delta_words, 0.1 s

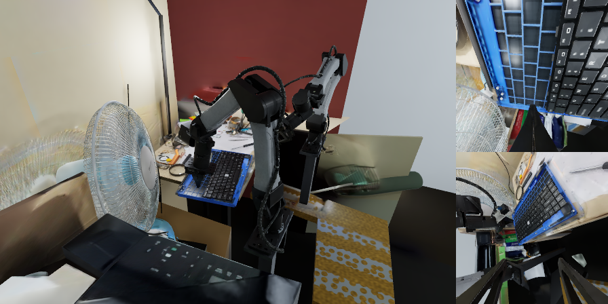R 169 479 966, -79 57 -22, 40 75 53, 79. L -109 581 794, -16 99 3, 97 16 -20, 0. Camera 606, 0 49 87, 100 0 0

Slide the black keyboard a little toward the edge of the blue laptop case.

R left 11 up 1 near 36 tipnear 8 cw 4 tipleft 7 close 1 L right 0
